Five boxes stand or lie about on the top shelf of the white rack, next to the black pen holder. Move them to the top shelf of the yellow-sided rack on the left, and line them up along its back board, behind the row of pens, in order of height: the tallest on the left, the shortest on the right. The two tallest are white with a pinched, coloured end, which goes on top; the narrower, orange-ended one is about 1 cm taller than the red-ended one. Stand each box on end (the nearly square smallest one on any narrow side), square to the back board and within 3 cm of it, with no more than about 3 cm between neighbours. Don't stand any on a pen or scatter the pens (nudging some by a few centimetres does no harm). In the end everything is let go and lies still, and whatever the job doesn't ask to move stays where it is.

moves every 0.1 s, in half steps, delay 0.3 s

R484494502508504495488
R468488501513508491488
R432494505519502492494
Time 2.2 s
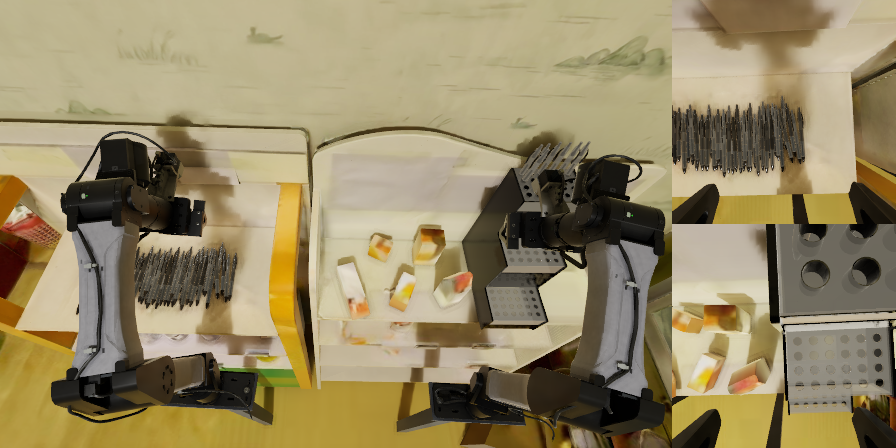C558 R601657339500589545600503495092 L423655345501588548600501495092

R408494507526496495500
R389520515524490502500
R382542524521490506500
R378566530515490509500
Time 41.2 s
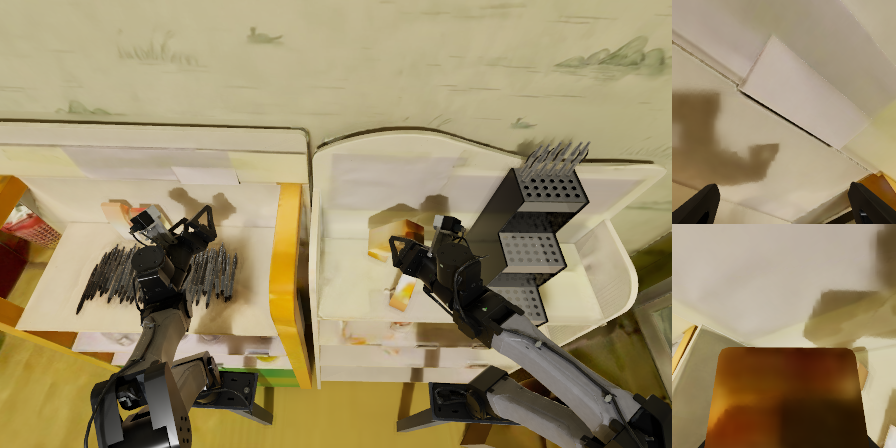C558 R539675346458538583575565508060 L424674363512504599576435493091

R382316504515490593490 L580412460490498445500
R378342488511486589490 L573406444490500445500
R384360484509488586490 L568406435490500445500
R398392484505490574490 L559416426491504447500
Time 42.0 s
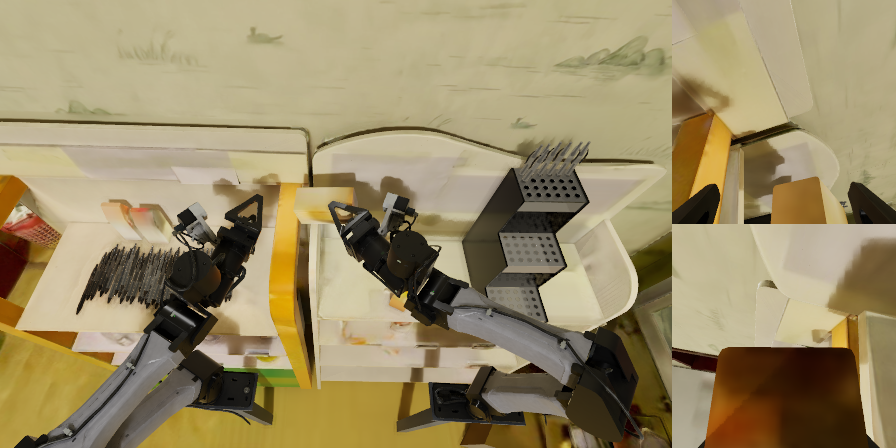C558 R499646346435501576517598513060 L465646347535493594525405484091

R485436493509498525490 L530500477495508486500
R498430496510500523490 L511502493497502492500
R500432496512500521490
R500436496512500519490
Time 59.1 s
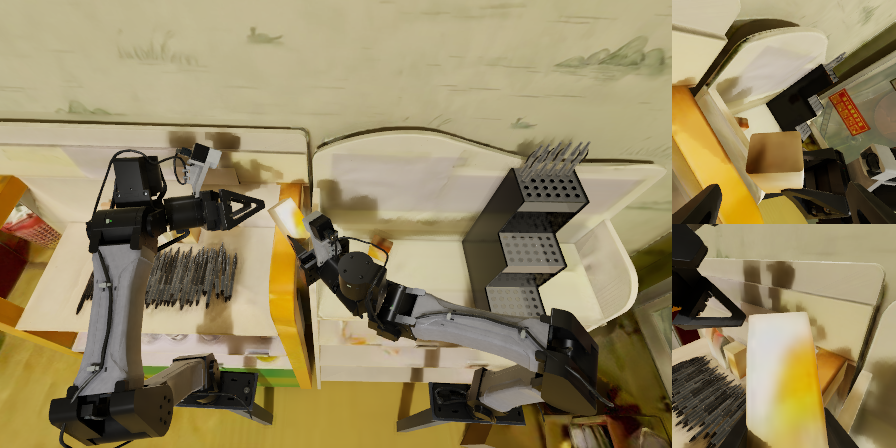C558 R484651339438510577578502563042 L465638343588527538545428448088

R500486498 L518530500497488490500
R500488498 L531528513497488492500
R500488498 L537522524499488494500
R500488498 L537516528500488496500
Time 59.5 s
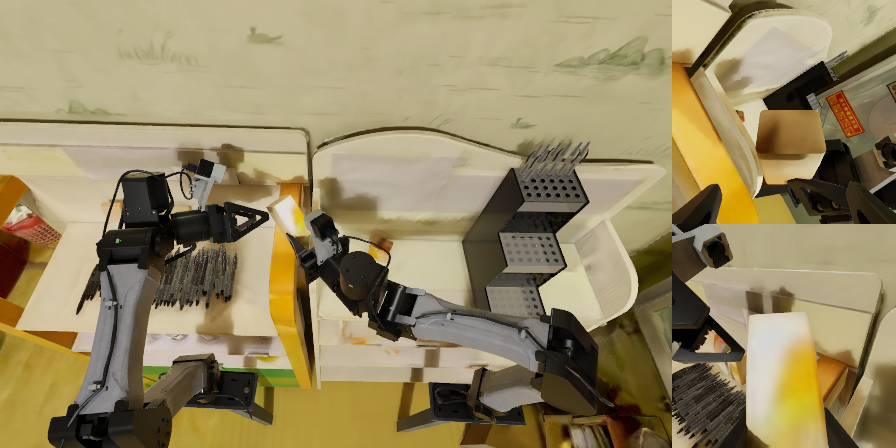C558 R483650339437508577578503563042 L467643339589526538543423452088

R500488498 L531512531502486498500
R500488498 L521508526502486500500
R500488498 L512510523502488500500
R500488500 L504512520500490500460
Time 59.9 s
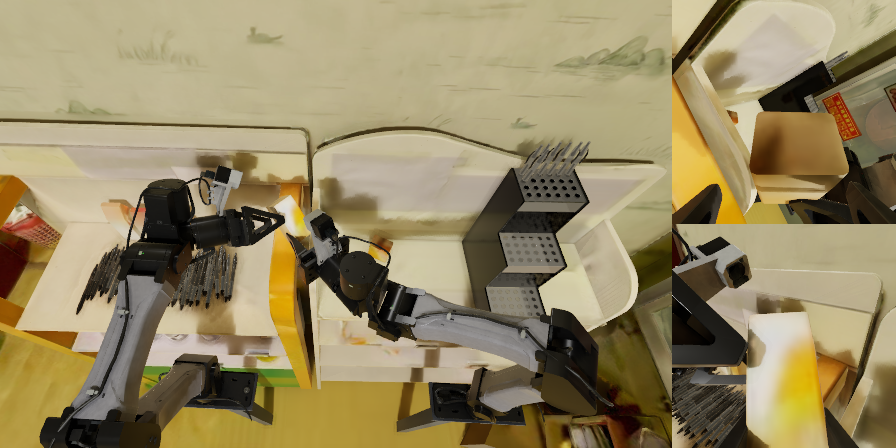C558 R483650339437508577578503563042 L474647341589524538541421453088

R500488500 L499516514498490500460
R500490500 L497518510496492502460
R500490498 L495522511494492503460
R500490498 L495522511494492503460
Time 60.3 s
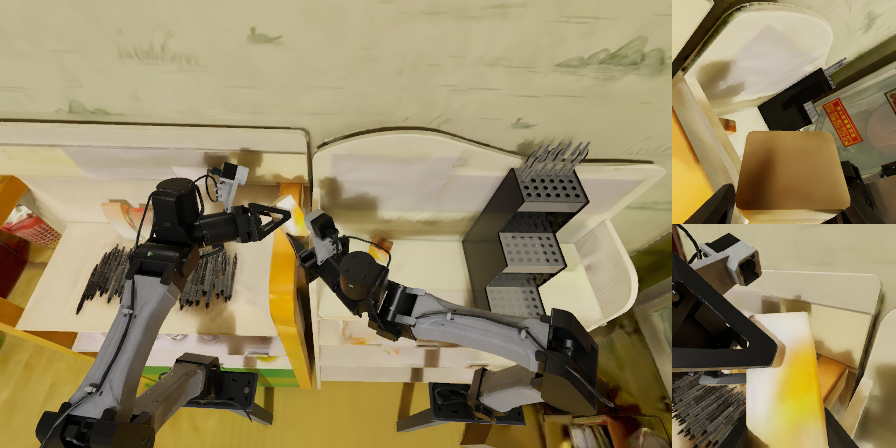C558 R483649339437507577578503563042 L477645342589521540540422452061

R500490498 L495522511494490503460
R500492498 L495522511494490503460
R500490498502500504535 L495522511494490503490
R500490498502500504535 L495522511496492504490
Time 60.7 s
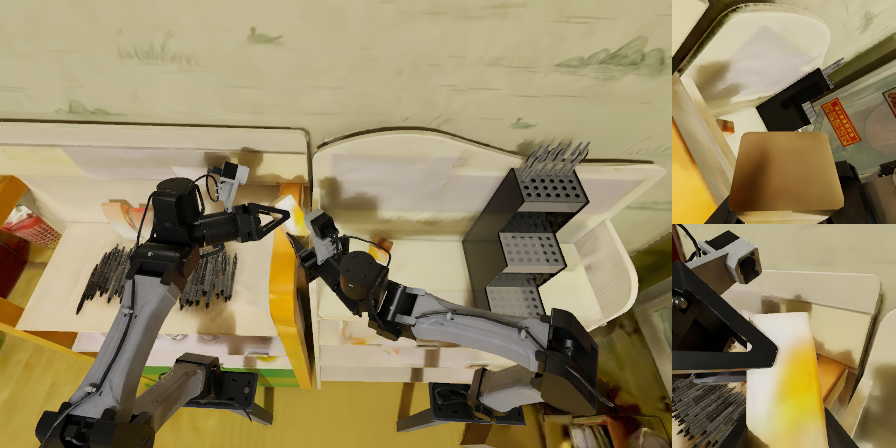C558 R484649339437507578578503563042 L477645342589521540540422452050

R500492498500500504529 L495522511496492504490
L497520508496494502490
R500504498 L497520506496494502490
R500506498 L497520506496494502490
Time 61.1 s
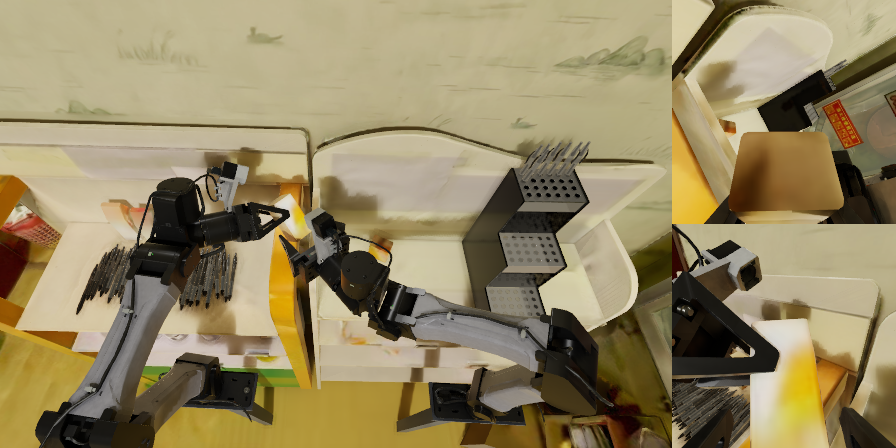C558 R483648339437505578578504563076 L477645343589521541541422453050

R500506498 L497520506496496502490
R523512474 L497520506496496502490
R547518449498502496500 L496520504496496502490
R568540413493488491500 L473514511505488508490
R573560386490472485500 L447506517513480511490
R587606405485460469500 L413502531530466517490
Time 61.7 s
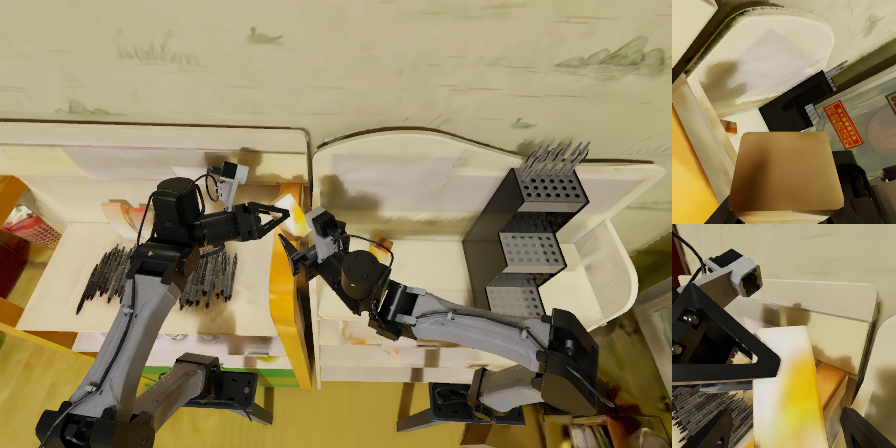C558 R484647338437504578578505563076 L477646343588522542541422453050

R595650426481454454500 L391496539542458522490
R595676482476458438500 L370508545551450531490
R595684529473466430500 L359524554556446537490
R588668557471470433500 L359558554553444545490
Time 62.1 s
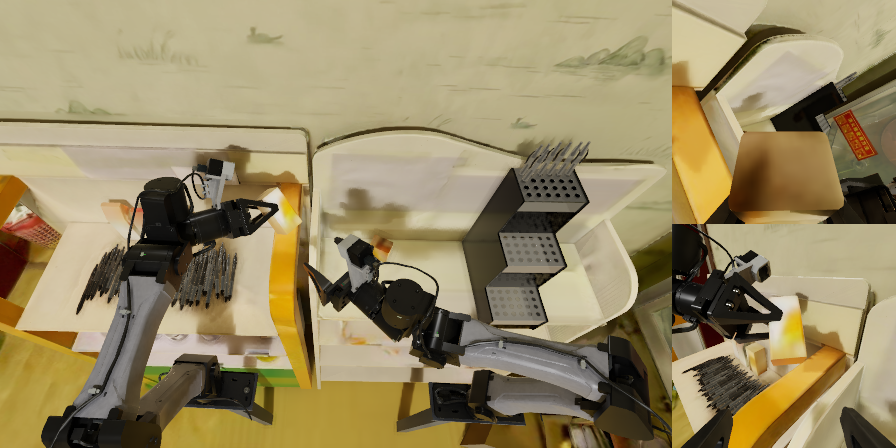C558 R498649323428505569569504572076 L468645347583521552549427452050

R584662560468470437500 L364578548553444549490
R580654552471464453500 L376594545546446556490
R577640548478462466500 L378598546542444562490
R578632540484460480500 L383598558533442567490
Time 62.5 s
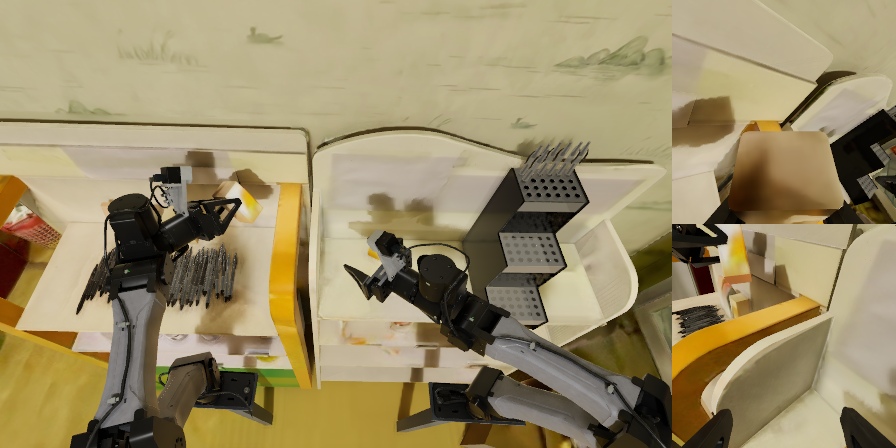C558 R516666334428528563564493576076 L447652355562519576571445456050

R578636534486460485500 L382604568523438570490
R573644529485462489500 L397606575511442565490
R569644527485466493500 L413600573506448562490
R555628523488472499500 L436584567505462550490
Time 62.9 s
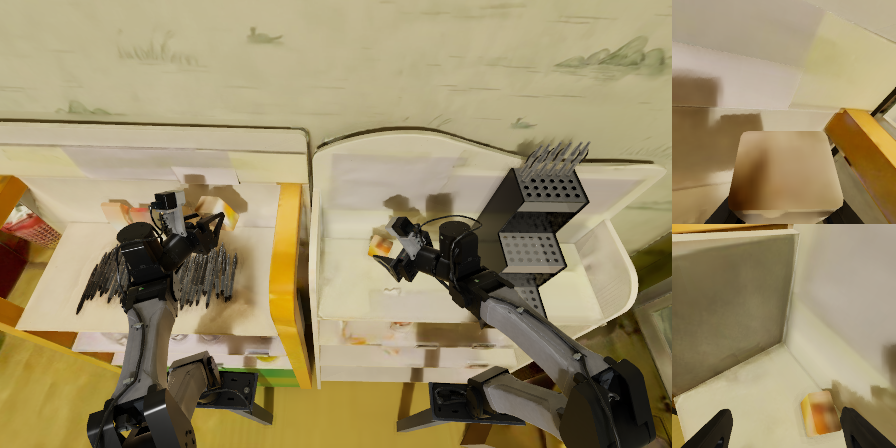C558 R533685350431547555558490581076 L431673362536522591591470471050

R543606528490478501500 L450574557504470540490
R519578524492484503500 L460560540501480528490
R502566518490488505500 L471554527500488516490
R492546499490490505500 L478524516503492512490
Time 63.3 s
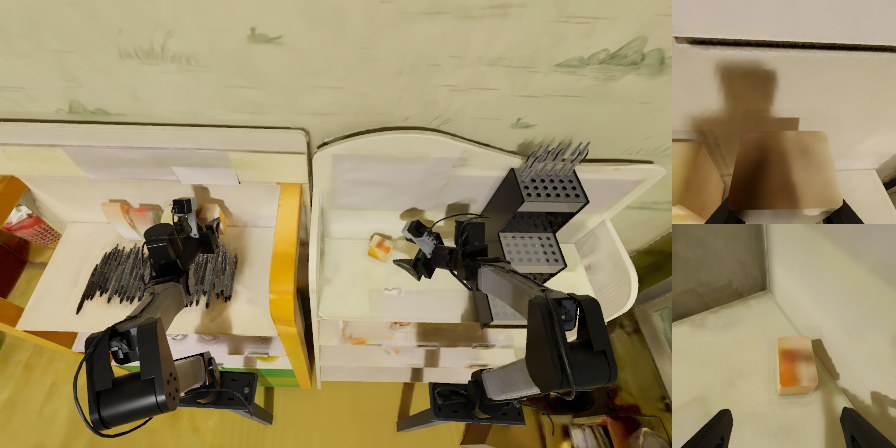C558 R548709358430556544551496586076 L421695372512535593599491490050

R493530487490492505500 L483502510507494509490
R494516481490494505500 L487482507511494511490
R494512481490494505500 L488480505511494509490
R494514479488496505500 L488486503509494509490
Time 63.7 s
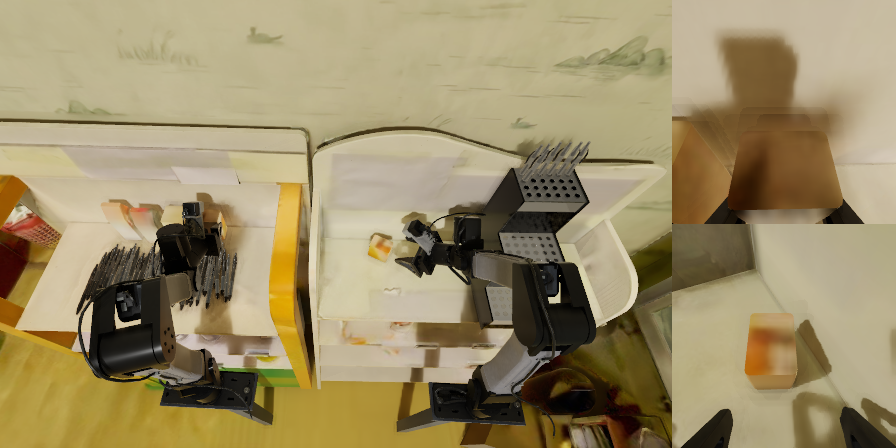C558 R550717364429557541548496588076 L418706376507541591600496494050

R496516476488496505500 L488488503507494507490
R496518476488496505500 L488490501507494507490
R496518476488496505500 L490490501505494508490
R495518474486496505500 L488490501505494508490
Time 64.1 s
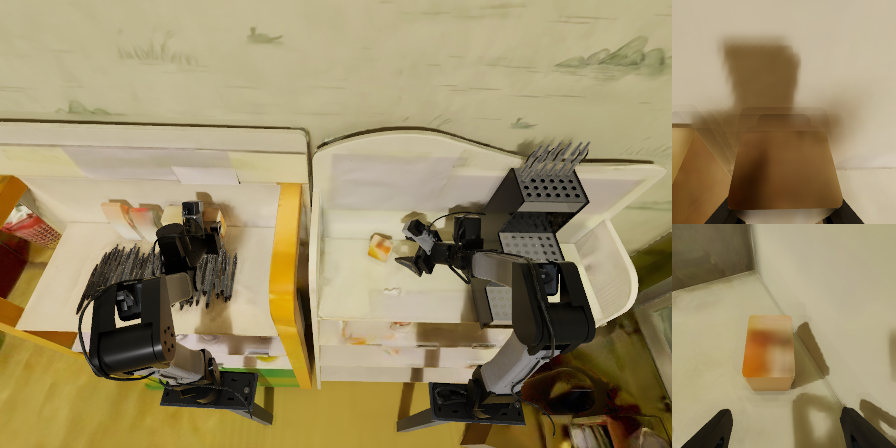C558 R550717365429557541547495588076 L418705376506539592600497494050

R495520474486496505500 L488490501505494508490
R495520474486496505500 L488490501505494508490
R495520474486496505500 L490492501505494508490
R495520474486496505500 L490490501505494506490
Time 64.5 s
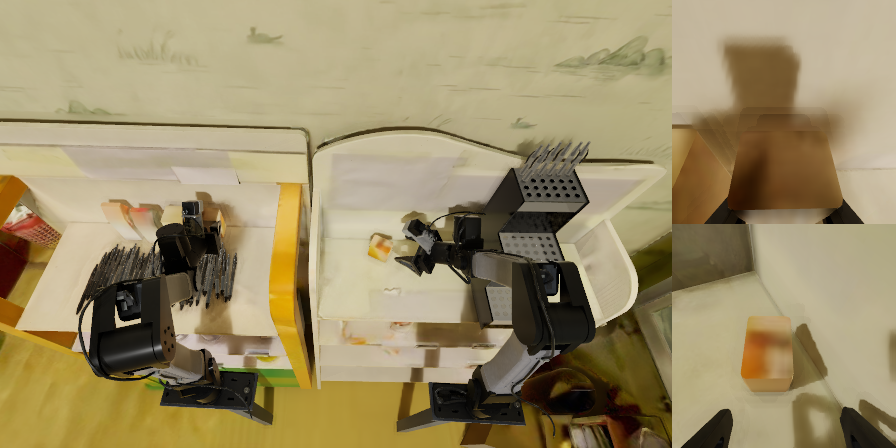C558 R550717365429556542547494588076 L418705376506539592600497495050

R495520472486496505500 L488492501505494506490
R495520474486496505500 L490490501505496506490
R498520476486498503500 L490490501505496506490
R500522478486498501500 L492490501505496506490
R500522478486498501500 L492490501505496506490
R500522478486498501500 L492490501505496506490
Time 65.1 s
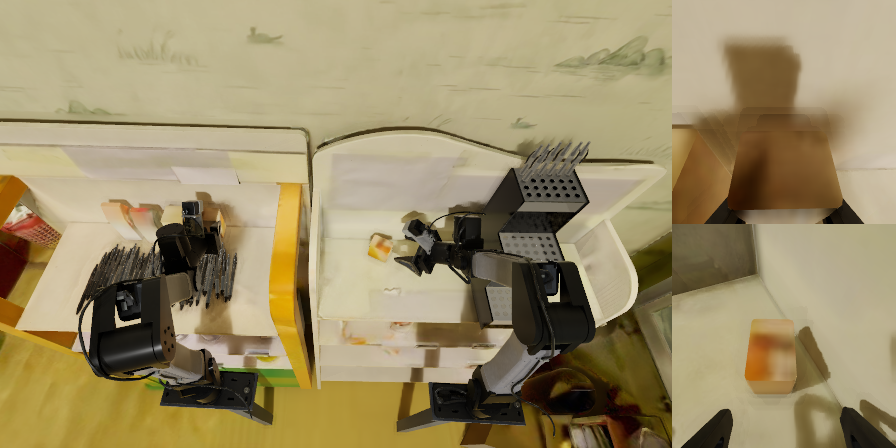C558 R549716365427555541546495589076 L418705376506539592600498495050

R500522478486498501500 L492492501505496506490
R500520478488500501500 L492492501505496506490
R500520478488500501500 L492490501505496506490
R500520478486500501500 L494490501505496506490
R500520478486500501500 L494490501505496506490
R500520478486500501500 L492490501505496506490
R485532487486500499500 L482498504507492507490
R469540495486502499500 L474506505507490507490
R456546504486502499500 L477520508507490505490
R447538515492502499500 L479528510504492504490
R452530525 L481528506506492503490
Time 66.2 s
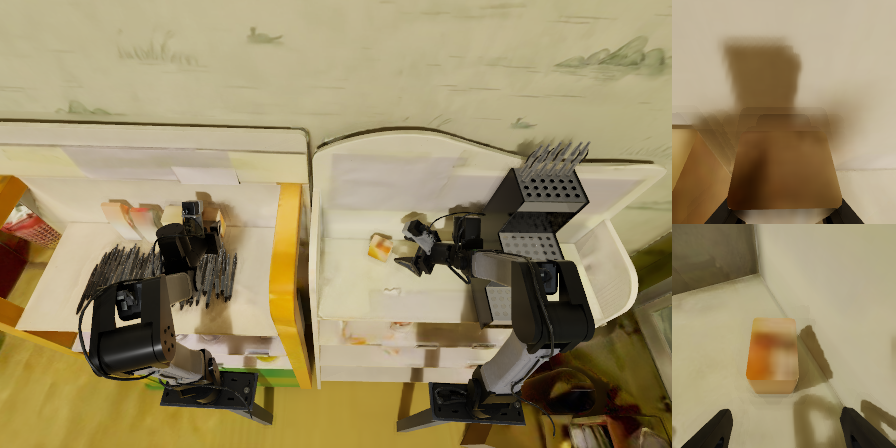C558 R549718364427556539546497589076 L418705377506538592600498495050

R461522532502506498500 L480524502508492503490
R473516531502508498500 L482514498508492503490
R480514524502508498500 L483512496508492503490
R488508519502508498460 L485506493508494503490
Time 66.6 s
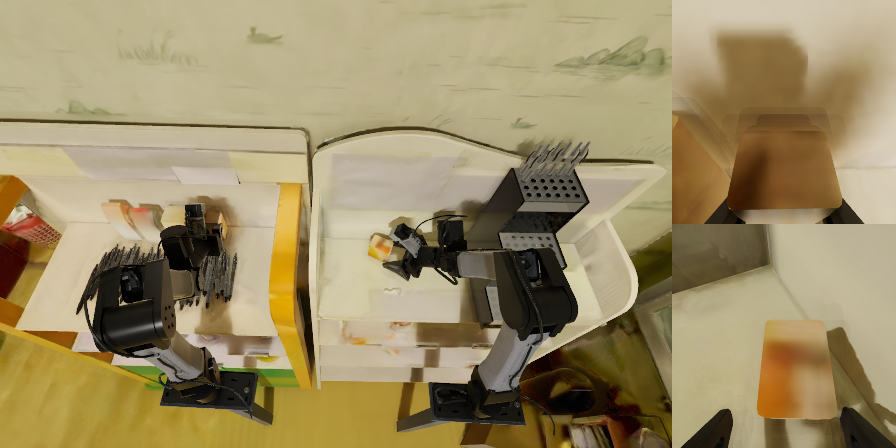C558 R541725364426557534544503590076 L417711378506540592600497495050

R491506515502506498460 L487506493506494503490
R495504511502506498460 L487504491504494504522
R495504509500504496460 L489502491504494502522
R493504509500504496462 L493502491502494502519
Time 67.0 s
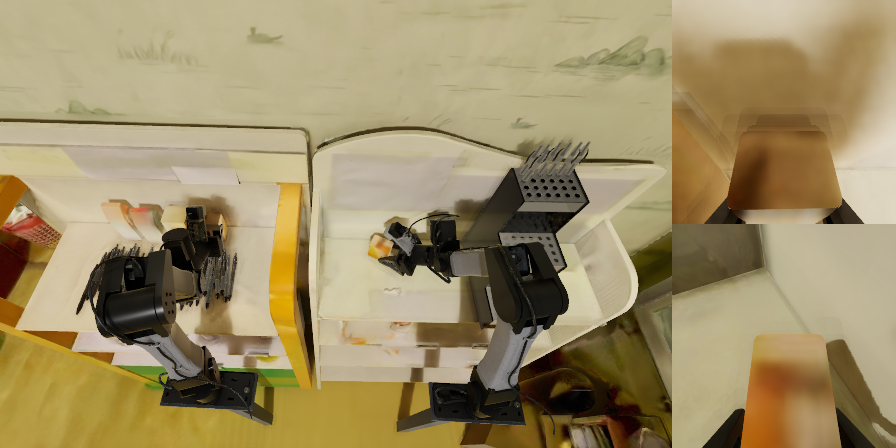C558 R538726366426557536545502589049 L416713379505538592600498495050

R493504507500504498462 L497506488500494502500
R492506505500502498462 L507508465494498497500
R494506505 L514508442489504493500
R488484485492500503490 L519500428486502485500
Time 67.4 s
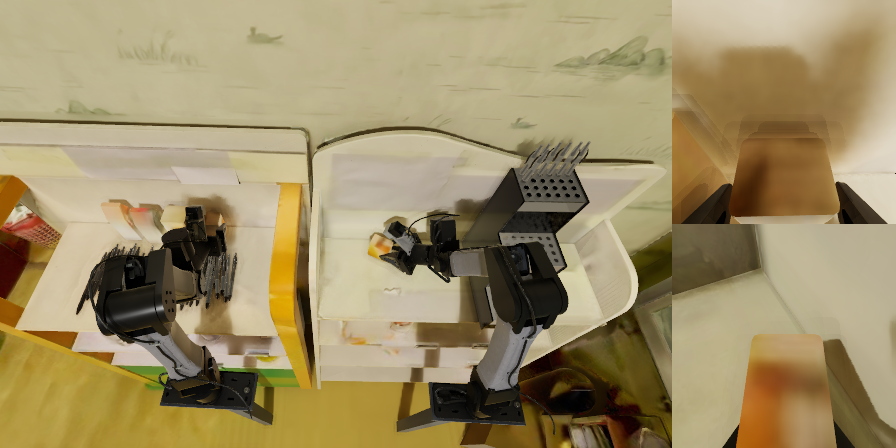C558 R538726367426557537546501589039 L416712380505536593600499495070

R484460465485498508490 L521494426486498479500
R473426452487498515490 L529492427481494470506
R458392444494496523490 L539494426476492462506
R444358443507492531490 L556470436477492454518
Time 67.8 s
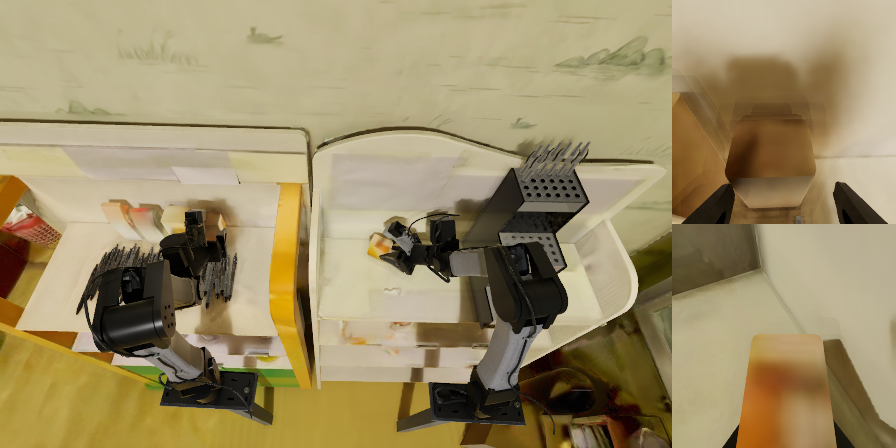C558 R538726367426557536546503589039 L418710374507537593600496493070

R436346446514492537490 L571452445477492448516
R437344450514492539490 L581440448476498444508
R437344454514492541490 L578428454476498444500
R440342464514490539490 L574418452479500448500
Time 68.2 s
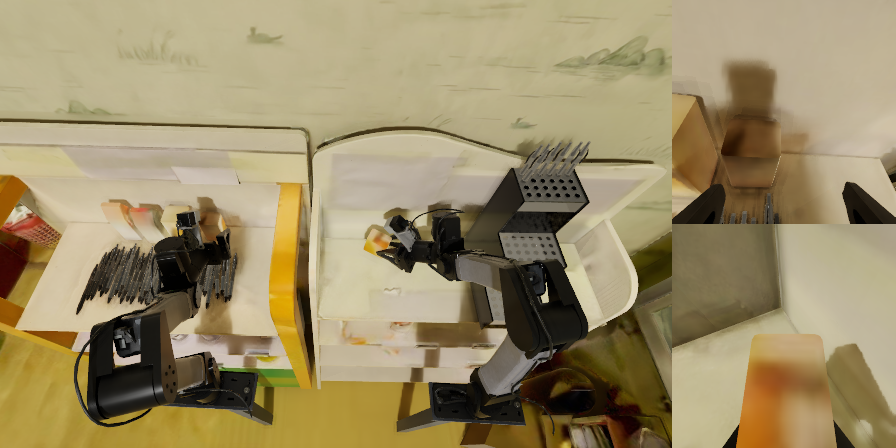C558 R534712363422551537545505589039 L422702368510536593599484495083

R443340470512490537490 L577418450477502450500
R438334484512490535490 L577422442475502452500
R433316497516490537490 L576422438473502454500
R414316503520490536490 L574426432470502457500
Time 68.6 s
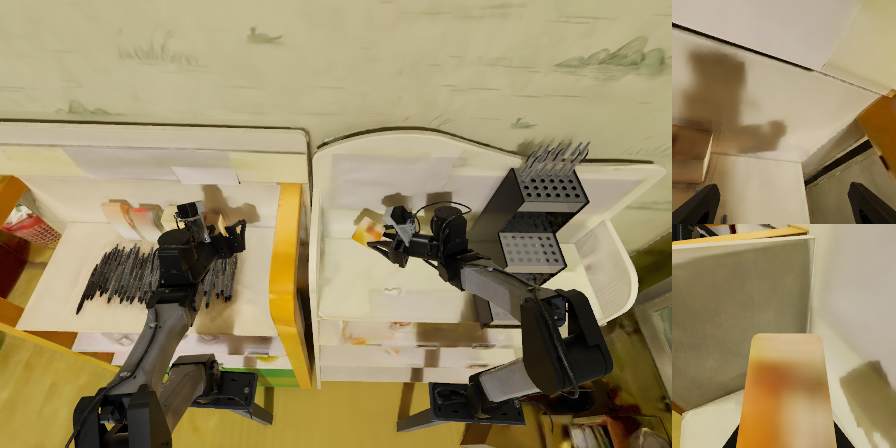C558 R524687356412531536539505592039 L439682361526532591590457489091

R401328500520492536490 L569426431468502461500
R385366494517492530490 L560428434470502465500
R381410498513496527490 L550432435471500471500
R390450505508500521490 L537436446477500474500
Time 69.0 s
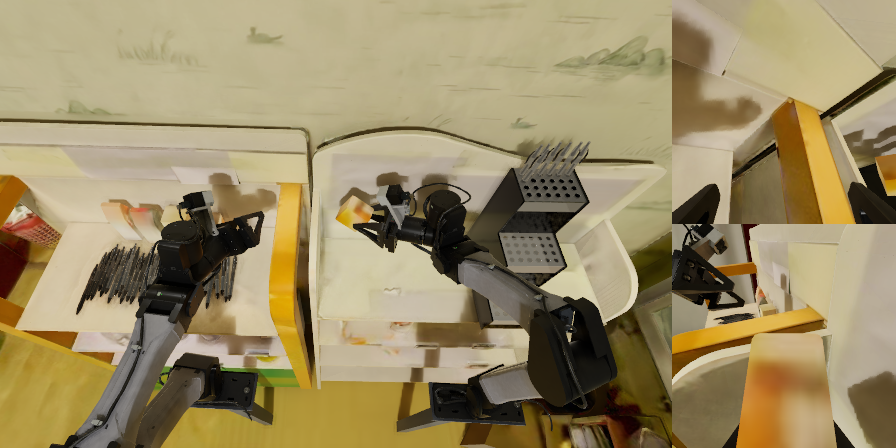C558 R512664356406514530531505595039 L456664353543529586576437483091

R400464508506502519490 L529438453482498478500
R420466508508504515490 L523454474486498485500
R434466505508504515490 L525468489491498491500
R460466504507506513490 L510488501491496495500
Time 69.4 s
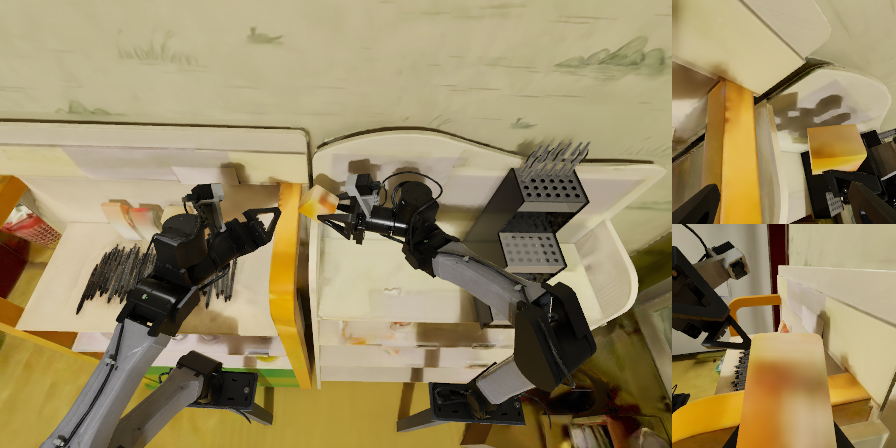C558 R492653352402503521521503598039 L468648343555528579563424482091

R479468508505508512490 L499508508492492499500
R493468511505510510490 L488510505494490501500
R495468513505510510490 L488506503496492502500
R495470511505510510490 L486504503498490502500
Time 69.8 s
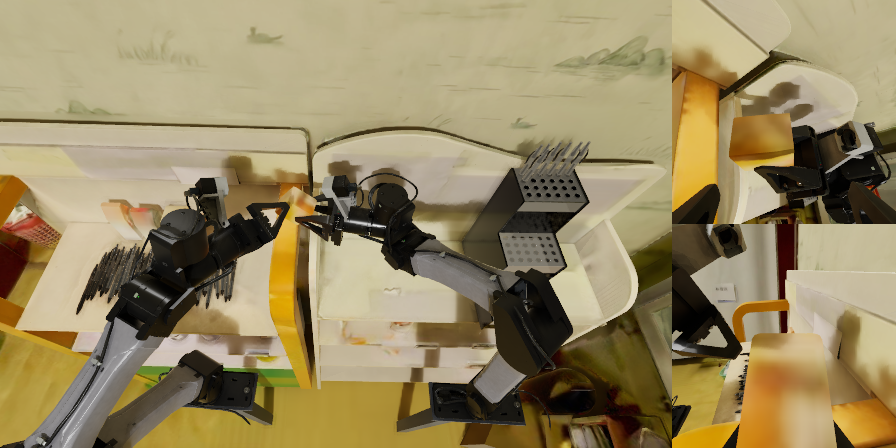C558 R482653351402500517517503598039 L473641340560526576557420481091

R495470511505510510490 L486504501498492502500
R495470511505510510490 L488504501498492502500
R495472511505508508490 L488504501498492502500
R495474509505508508490 L488504501498492502500
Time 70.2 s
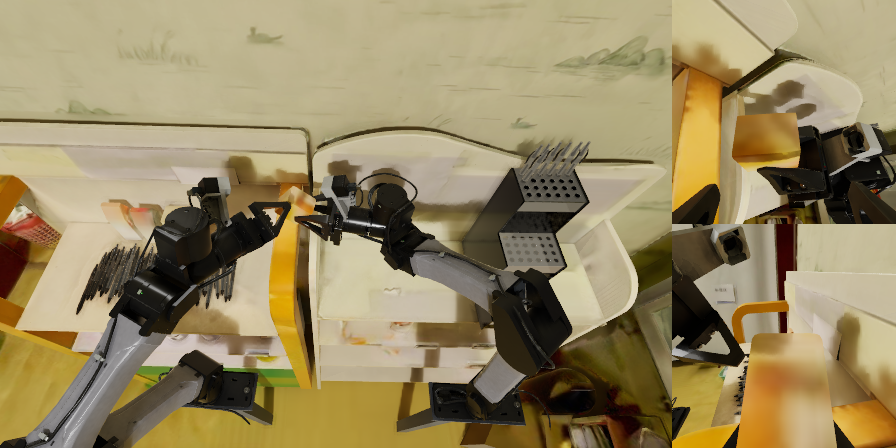C558 R482653351402500518518502598039 L473642341560527575557420483091

R495474509505508508490 L488504501498492502500
R495474509505508508490 L488504501498492502500
R495474509505508508490 L488504501498492502500
R495474509505508508490 L488504501498492502500
R495476507505508508490 L488504501498492502500
R496484504503506506490 L490502501498494502500
R498492504 L492500501
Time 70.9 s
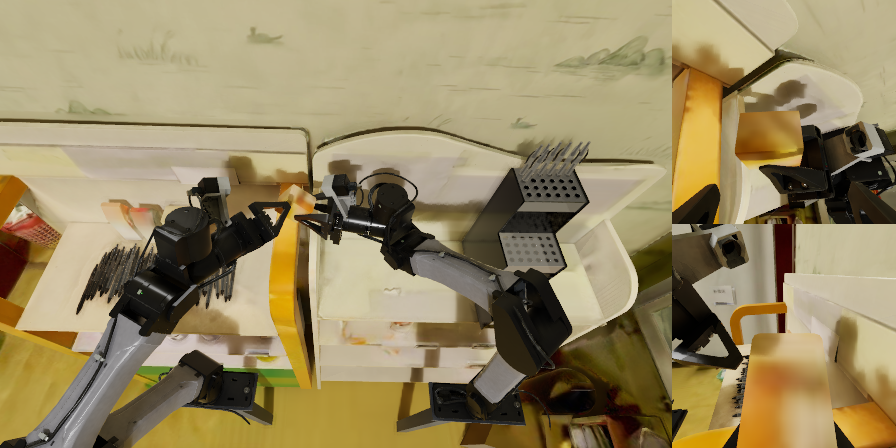C558 R482652352402499519519502598039 L473642341560527576558420483091

R498498504 L494498499
L496496498
L496496498
L496496498
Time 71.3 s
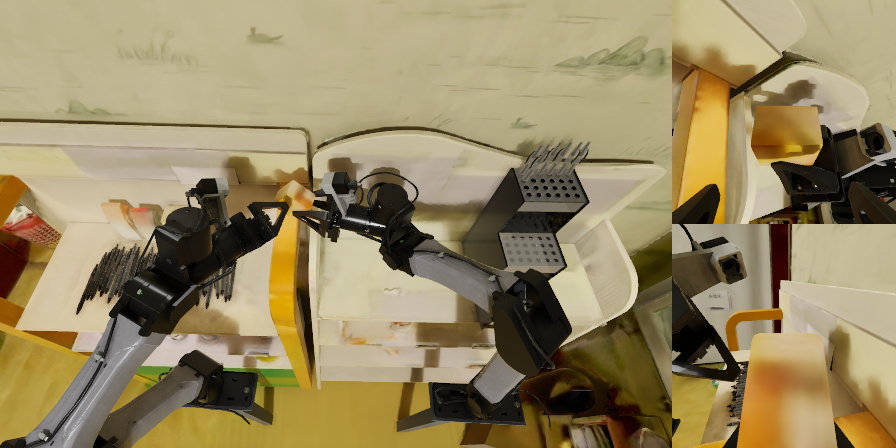C558 R482649353402496521521501598039 L472643341557529577559420486091

L496494498
L506486516506498497500
L513476533512496495500
L525478548512496495500
L532478559512498495500
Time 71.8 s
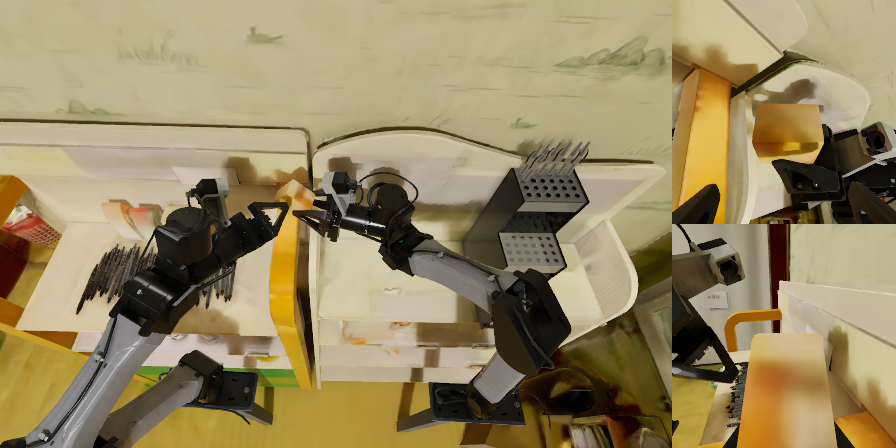C558 R481649353403496522522501598039 L472643341557529577559420486091

L534480555512498495500
L529478549513498493500
L522472534515500492500
L517468526515500492500
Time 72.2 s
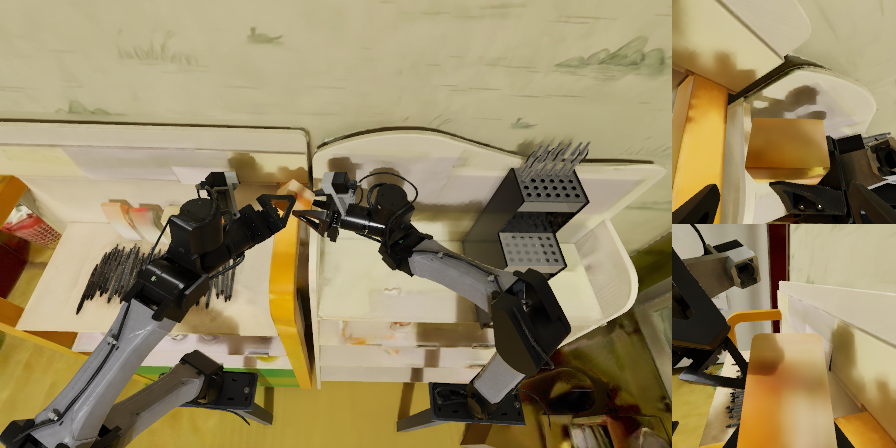C558 R481649353403495522522501598039 L476645347556531577560421488091

L512472519513500493460
L507472513511500493460
L507474509511500493460
L505476510510498495460
